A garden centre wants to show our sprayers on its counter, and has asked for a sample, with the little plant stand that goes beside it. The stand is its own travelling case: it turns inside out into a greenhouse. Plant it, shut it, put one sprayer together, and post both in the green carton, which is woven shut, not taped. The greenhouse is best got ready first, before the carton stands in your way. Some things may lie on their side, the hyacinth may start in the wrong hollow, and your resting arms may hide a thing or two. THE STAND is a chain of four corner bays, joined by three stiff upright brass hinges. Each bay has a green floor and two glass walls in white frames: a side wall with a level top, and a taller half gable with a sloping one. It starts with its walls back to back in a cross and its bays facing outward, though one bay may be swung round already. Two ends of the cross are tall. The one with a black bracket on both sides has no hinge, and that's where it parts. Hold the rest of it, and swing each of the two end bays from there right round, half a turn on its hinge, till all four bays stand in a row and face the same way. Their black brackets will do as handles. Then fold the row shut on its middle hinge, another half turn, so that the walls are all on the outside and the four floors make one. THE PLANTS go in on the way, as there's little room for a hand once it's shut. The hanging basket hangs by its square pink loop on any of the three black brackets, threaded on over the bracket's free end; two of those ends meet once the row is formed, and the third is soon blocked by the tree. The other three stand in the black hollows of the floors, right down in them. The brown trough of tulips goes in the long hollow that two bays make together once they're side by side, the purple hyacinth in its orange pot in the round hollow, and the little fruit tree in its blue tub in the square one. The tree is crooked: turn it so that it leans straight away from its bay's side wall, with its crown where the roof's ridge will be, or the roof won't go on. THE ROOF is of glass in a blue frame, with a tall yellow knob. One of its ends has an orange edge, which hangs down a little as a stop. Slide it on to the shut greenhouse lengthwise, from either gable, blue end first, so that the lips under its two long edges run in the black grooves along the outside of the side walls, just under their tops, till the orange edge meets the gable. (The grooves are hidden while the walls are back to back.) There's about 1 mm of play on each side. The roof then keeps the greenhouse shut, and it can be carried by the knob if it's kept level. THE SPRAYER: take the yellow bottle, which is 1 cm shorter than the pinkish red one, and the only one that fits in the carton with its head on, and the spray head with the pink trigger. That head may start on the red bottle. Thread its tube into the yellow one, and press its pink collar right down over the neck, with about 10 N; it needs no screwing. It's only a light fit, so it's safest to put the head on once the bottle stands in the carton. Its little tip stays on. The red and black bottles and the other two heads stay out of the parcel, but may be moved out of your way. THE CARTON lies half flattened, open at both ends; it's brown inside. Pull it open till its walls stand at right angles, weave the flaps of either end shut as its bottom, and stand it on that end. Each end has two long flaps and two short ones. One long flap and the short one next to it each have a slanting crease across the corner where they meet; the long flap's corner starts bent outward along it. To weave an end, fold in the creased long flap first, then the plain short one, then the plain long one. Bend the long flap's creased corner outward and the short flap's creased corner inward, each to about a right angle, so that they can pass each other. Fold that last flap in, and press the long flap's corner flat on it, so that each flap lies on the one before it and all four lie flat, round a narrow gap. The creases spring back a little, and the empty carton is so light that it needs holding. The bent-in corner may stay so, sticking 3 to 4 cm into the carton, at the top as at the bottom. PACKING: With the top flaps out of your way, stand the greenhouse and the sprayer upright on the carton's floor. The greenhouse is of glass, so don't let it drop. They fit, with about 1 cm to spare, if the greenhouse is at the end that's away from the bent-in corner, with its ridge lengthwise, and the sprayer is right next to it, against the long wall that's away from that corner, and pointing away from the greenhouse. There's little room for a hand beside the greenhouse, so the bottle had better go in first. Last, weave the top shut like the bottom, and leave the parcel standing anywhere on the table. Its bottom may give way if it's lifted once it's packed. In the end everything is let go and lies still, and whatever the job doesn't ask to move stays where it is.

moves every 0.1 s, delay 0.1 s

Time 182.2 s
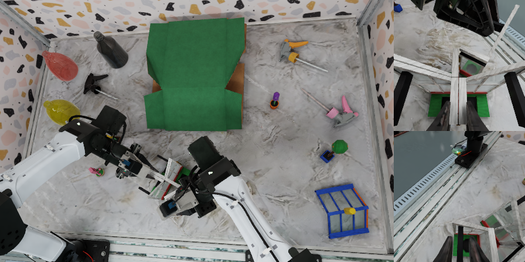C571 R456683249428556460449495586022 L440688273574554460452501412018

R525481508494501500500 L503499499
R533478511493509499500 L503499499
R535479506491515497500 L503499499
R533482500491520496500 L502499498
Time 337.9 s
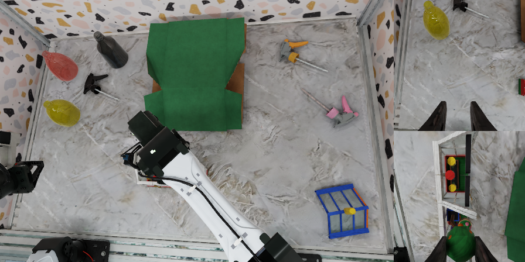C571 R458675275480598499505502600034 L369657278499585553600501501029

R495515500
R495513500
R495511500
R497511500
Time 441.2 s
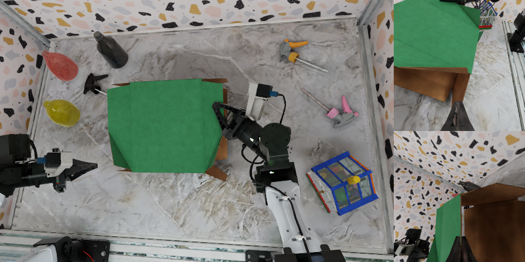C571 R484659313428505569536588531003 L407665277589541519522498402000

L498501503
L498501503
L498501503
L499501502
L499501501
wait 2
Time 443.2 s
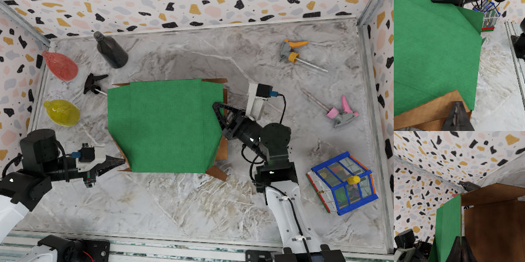C571 R484659313428505569536588531003 L425667280588543518521498402000

L474501490503499499500
L479511481503501499500
L489518475503504498500
L491527473501504498500
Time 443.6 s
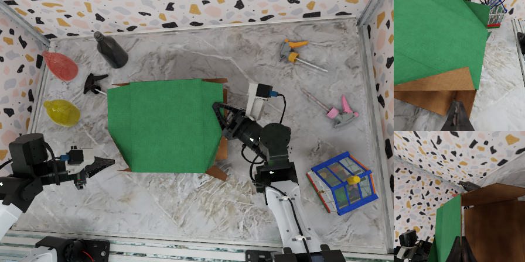C571 R484659313428505569536588531003 L416672277587544523525499403000

L490528476502504498500
L492523479503504498500
L503517486504504498500
L512513492504504498500
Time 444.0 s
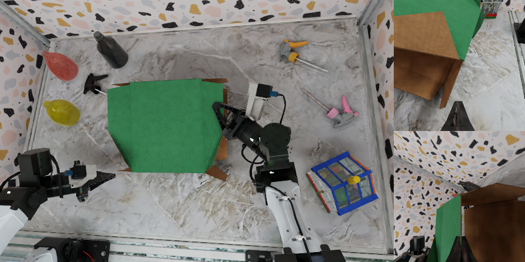C571 R484659313428505569536588531003 L412682271587545521525497403000

L513505497504503497500
L509498502504502497500
L504493506504500498500
L504494504503501498500
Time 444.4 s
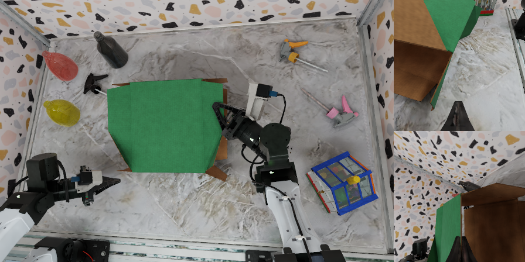C571 R484659313428505569536588531003 L414685270588543521523500403000

L504494508
L504494513
L503492517
L502487522
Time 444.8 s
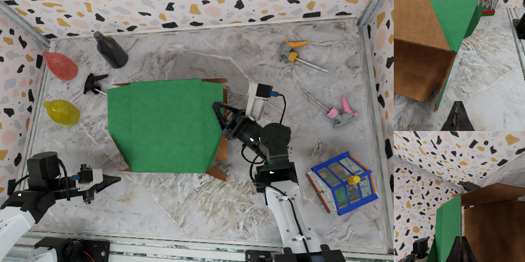C571 R484659313428505569536588531003 L414686271588544520523498403000

L503484524504501498500
L505486523503501498500
L508490521503501498500
L509491522503501498500
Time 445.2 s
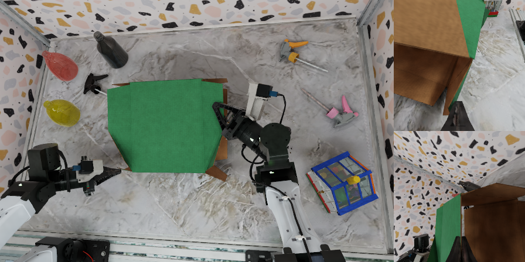C571 R484659313428505569536588531003 L415685277588543520523498403000

L512494522503501499500
L514496522503501499500
L515500518503500499500
L516502516503500499500
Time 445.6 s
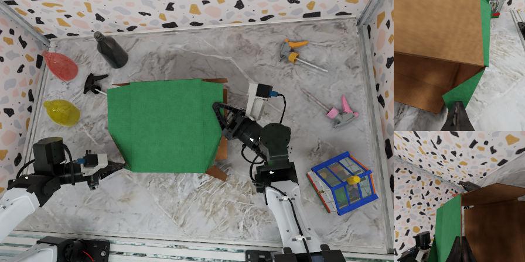C571 R484659313428505569536588531003 L418686281588543519522498402000

L512500513503499500500
L508501508
L495494505
L484487504
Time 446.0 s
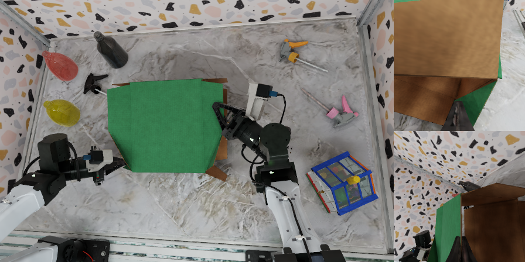C571 R484659313428505569536588531003 L420686283588542520522501402000

L479482502
L478475502
L489479497502503498500
L498485494501504497500
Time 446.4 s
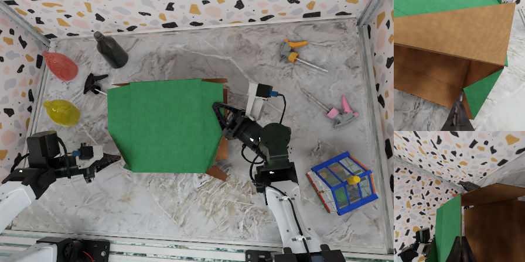C571 R484659313428505569536588531003 L412682286587544523526501403000

L504490494501504497500
L504490497501503497500
L503490499502502498500
L503490500502502498500
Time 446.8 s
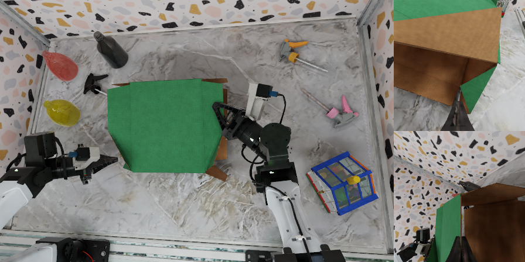C571 R484659313428505569536588531003 L412682284587544521524499403000

L503489501502502498500
L503489501502502498500
L503489502502502498500
L503489502503502497500
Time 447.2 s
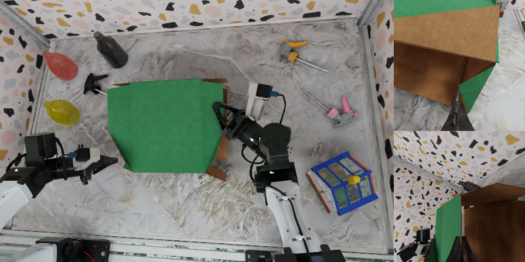C571 R484659313428505569536588531003 L412683283587544521524499403000

L503489503503502497500
L503489503503501497500
L503489503503501498500
L503489503503501498500
L503489503503501498500
L503489503503501498500
L503489503503501498500
L503489503503501498500
L503489503503501498500
L502490503502501498500
L502491503502501498500
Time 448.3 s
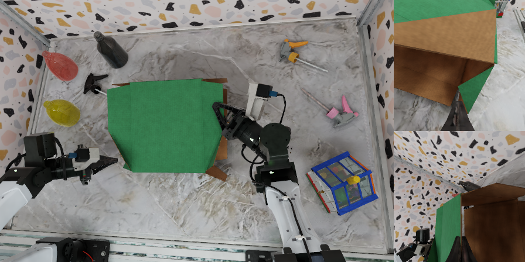C571 R484659313428505569536588531003 L412682284587544521523500403000

L501494502
L502497500
L501498500
L501498500
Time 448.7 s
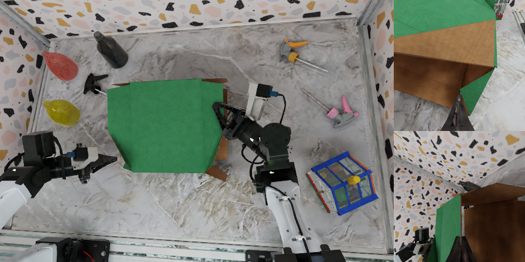C571 R484659313428505569536588531003 L413680284588543521523501403000

L499486509
L498474517
L496459527
L495456529497501499500
L494458528494501499500
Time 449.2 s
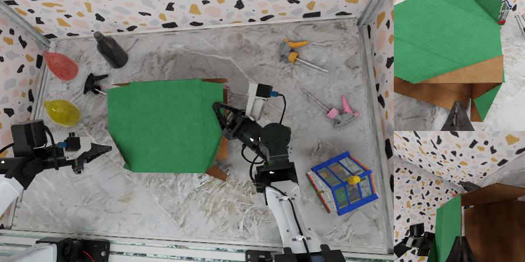C571 R484659313428505569536588531003 L413669292588541524523507403000

L493461526492501499500
L502470524491501499500
L510479522491501499500
L523502515491501499500
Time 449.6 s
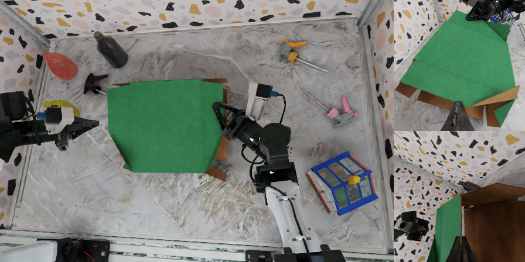C571 R484659313428505569536588531003 L412651305588540524523508403000

L534519512491501499500
L529525509492500500500
L509535515494497501500
L491541519496495502500
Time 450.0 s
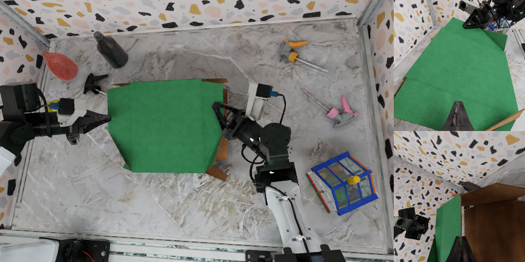C571 R484659313428505569536588531003 L421652305590539518519503402000

L488549521497496502500
L491552521497497503500
L505549518498499502500
L515546516
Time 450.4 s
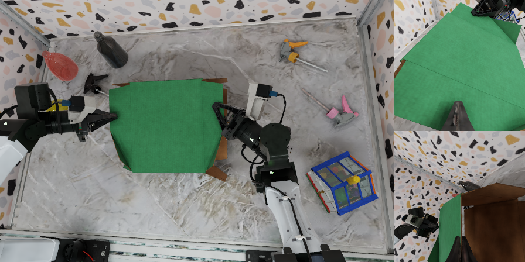C571 R484659313428506569536588531003 L420665310590540520521500402000

L523539513
L529533511499499503500
L522525507499498503500
L513519505498498502500
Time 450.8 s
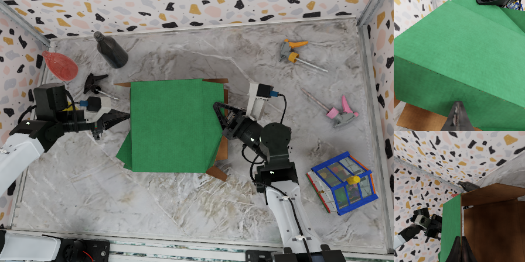C571 R485660313428506569536588530003 L425671313590540520521502402000

R498497499 L494515509498498502500
R497497498 L479513515497499502500
R497497498 L479513514497499502500
R497497498 L475508521497499502500
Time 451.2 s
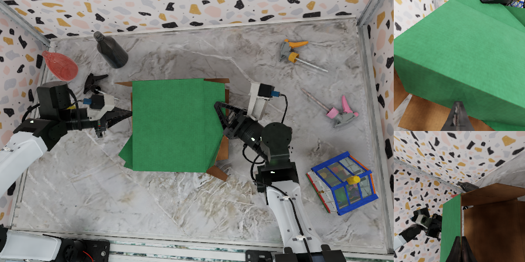C571 R485660313428506570536589529003 L423672317589540522523502403000

R498497499 L476504522497501501500
R498498499 L475500528498502501500
R498498499 L472502528497502500500
R499498499 L472504525495502500500
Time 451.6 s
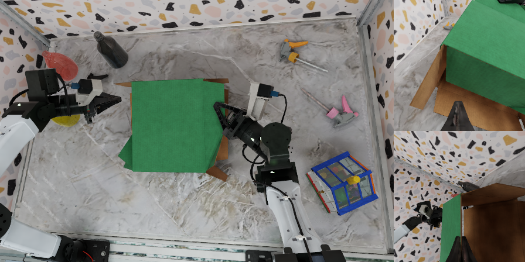C571 R485660313428506569536588530003 L415668328588541524524505403000

R499498499 L474505523494502500500
R499498499 L478507525494502500500
L480509527493502499500
L487512521493502499500
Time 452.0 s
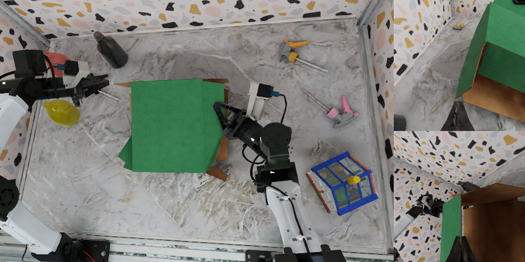C571 R485659313428506569536588530003 L407665340588541525524507403000

R499498500 L506521511492502499500
L525528503492502499500
L534529504493502499500
L540535501494502499500
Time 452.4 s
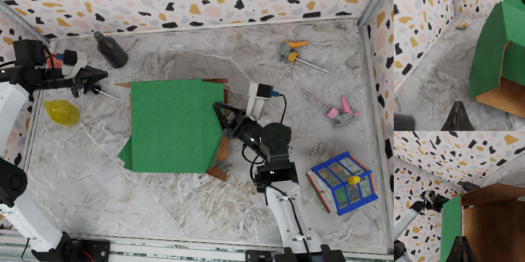C571 R485659313428506569536588530003 L409666344588541523523505403000

L537537499495500500500
L522538487495498501500
L509529478498497502500
L509514473502497502500
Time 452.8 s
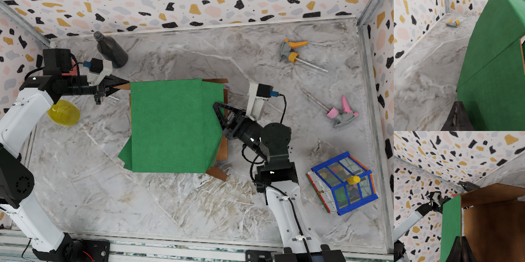C571 R484659313428506569536588530003 L420680337589541517521495402000

L516503473505498502500
R502499501 L526500481505499501500
R503499502 L533502486504500501500
R502499502 L525502494
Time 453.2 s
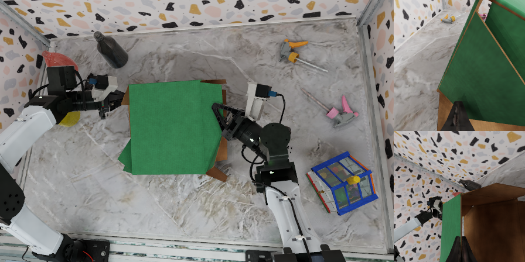C571 R484659313427506568535588531003 L424681330589541520522499403000

R502499502 L517501496
R502499502 L494502498
R502499502 L477502498
R502499502 L467510492500499499500
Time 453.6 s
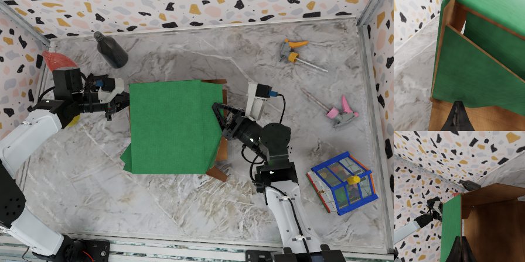C571 R484659313427506568535588531003 L425681329589541520522500402000

R502499501 L460516487501499497500
R502499501 L470517485501501497500
R502499501 L482523477501502495500
R502499501 L491526473503503493500
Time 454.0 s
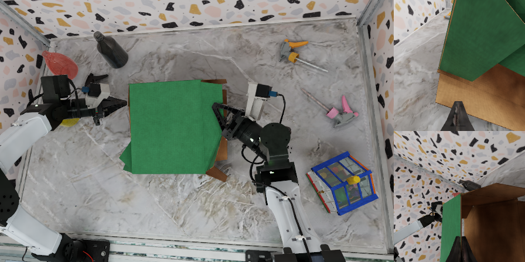C571 R484659313427506568535588531003 L413685328589539523525500403000

L495530471503503493500
L494528474505502492500
L492526479508501491500
L493526480508501491500
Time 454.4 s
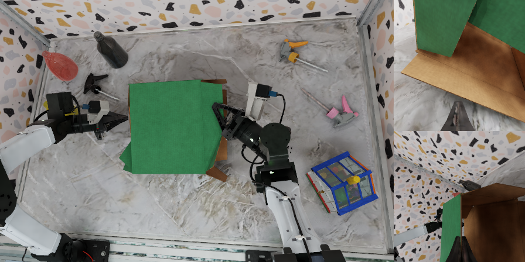C571 R484659313427506568535588531003 L411695317592532521524497403000

L511522489506502494500
L528518498504502496500
L530501498502502497500
L528487493
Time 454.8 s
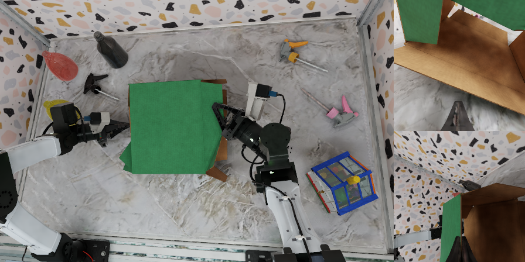C571 R484659313427506568535588531003 L416699314594526521521501402000

L522480493
L524473493
L529477495
L530485496
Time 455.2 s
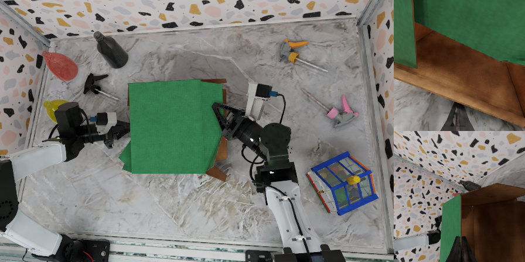C571 R484659313427505568536588532003 L423692312595525521521501402000

L521494498
L514496497
L499497497
R499501499 L491498496
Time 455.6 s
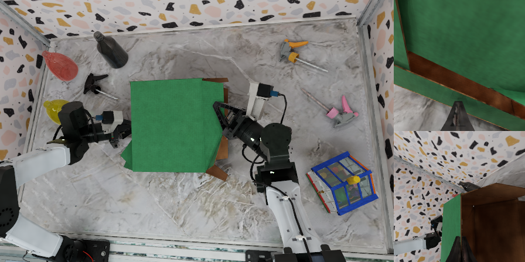C571 R485659313428505569536588531003 L426691312594526522523499403000

R499501499 L486498496
R499501499 L486499496
R499501499 L486500497
R499501499 L489500497
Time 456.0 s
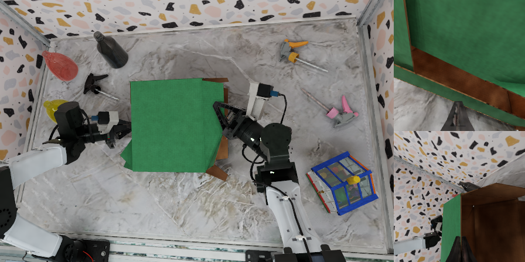C571 R485659313428505569536588531003 L423691312594525521522499403000

R499501499 L490499497
R499501499 L490498499
L490497500
L490497500
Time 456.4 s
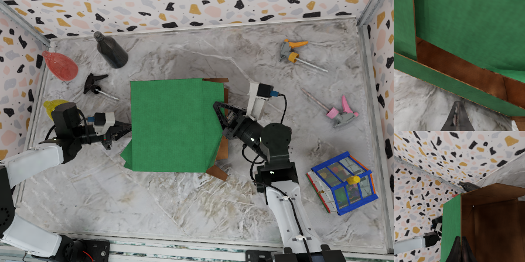C571 R485659313428505569536588531003 L420691311594525521522498403000

L493497499
L496498499
L498498499
L499497500
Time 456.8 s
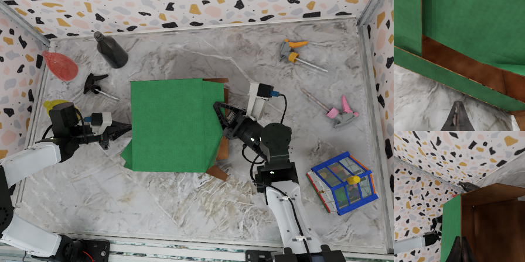C571 R485659313428506569536588530003 L418691311594525521522498402000

L499497500
L499497501
L499497501
L499497501
L498497501
L499497501
L499497501
L499497501
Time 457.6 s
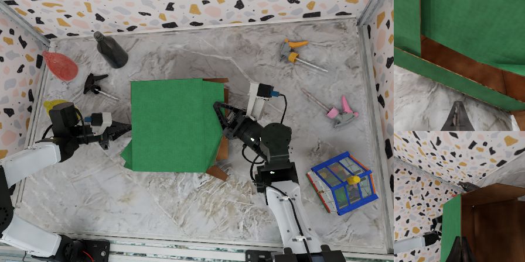C571 R485659313428506569536588530003 L418691311595525521522499402000

L498498501
L498498501
L499498500
L499498500
L499498500
L499498500
L499498500
L499498500
L499500500
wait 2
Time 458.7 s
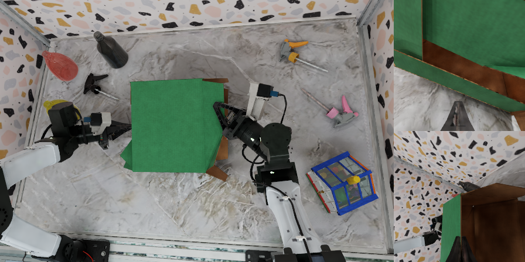C571 R485659313428506569536588530003 L418690311595525521522500402000

L495505487
L491509473
L487513460
L487514455
L489513459
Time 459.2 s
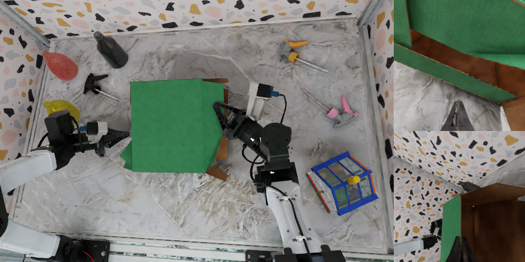C571 R485659313428506569536588531003 L414693302594525522523500403000

L490514458500500500500
L490515456
L491515456
L492515456
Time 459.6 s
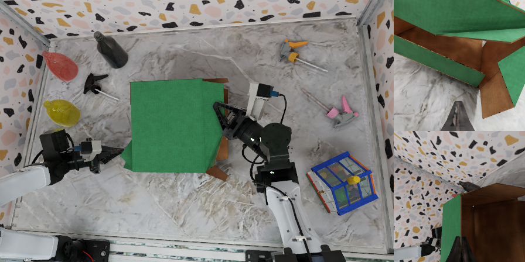C571 R485659313428506569536588531003 L409696290594525524524501403000

L494515453
L496515454498502499500
L514511466497503499500
L532507478497503498500
